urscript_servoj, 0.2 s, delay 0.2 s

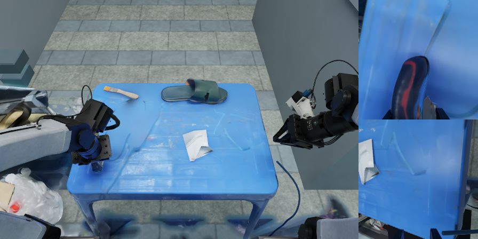R joints -11 79 55 -56 -29 -7, 265 -281 122, 23 45 -86, 1 -89 -46, 25. L joints -21 84 40 -33 -15 -34, 265 252 35, 31 15 -94, 26 -96 -7, 37. Camera -85 -1 692, 59 0 -81, 0 -100 0
servoj([-0.1984, 1.3820, 0.9584, -0.9860, -0.5088, -0.1184]) # right
rq_move(185) # right
servoj([-0.3708, 1.4616, 0.7053, -0.5705, -0.2540, -0.5892]) # left
rq_move(152) # left

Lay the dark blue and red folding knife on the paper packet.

rq_move(183) # right
servoj([-0.6072, 1.5539, 0.9693, -0.7138, -0.3289, -0.8408]) # left
rq_move(171) # left
